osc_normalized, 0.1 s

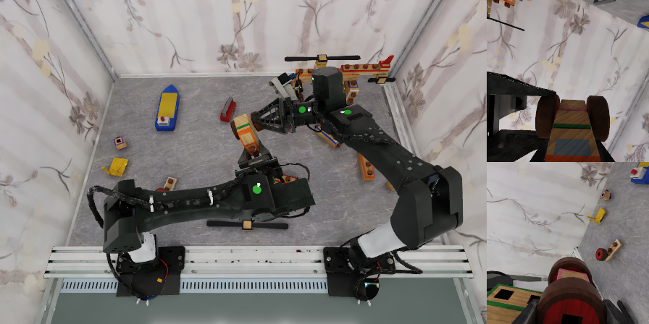R 302 -14 292, -1 97 -23, 32 -21 -92, 51. L 232 -1 277, 97 14 -19, -20 93 -30, 31. Camera -127 9 879, 47 2 -88, 1 -100 -2

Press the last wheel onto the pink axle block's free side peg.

[0.000, 0.000, 0.000, 0.012, -0.003, -0.041, 0.80, 0.000, 0.000, 0.002, 0.000, 0.000, 0.000, 1.00]
